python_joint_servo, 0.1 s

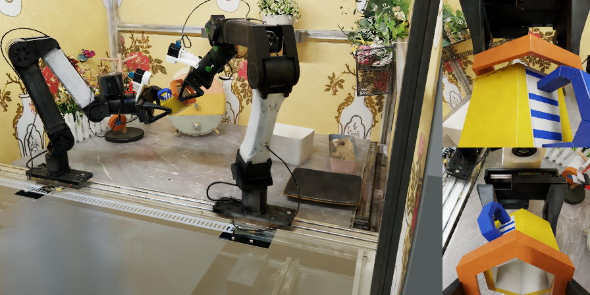R joints 41 69 71 -54 -31 -57, 172 -40 273, 5 73 -69, 93 21 30, 79. L joints -39 74 14 65 41 15, 184 18 223, 18 -98 6, -93 -19 -32, 68. Camera -887 -568 528, 87 34 -34, 37 -93 0
right.servo_j([0.724, 1.209, 1.237, -0.946, -0.540, -1.001])
right.gripper.move(0.079)
left.servo_j([-0.687, 1.295, 0.244, 1.141, 0.712, 0.263])
left.gripper.move(0.068)

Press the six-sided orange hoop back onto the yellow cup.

right.servo_j([0.700, 1.203, 1.208, -0.926, -0.534, -1.018])
right.gripper.move(0.068)
left.servo_j([-0.689, 1.297, 0.245, 1.154, 0.715, 0.261])
left.gripper.move(0.057)
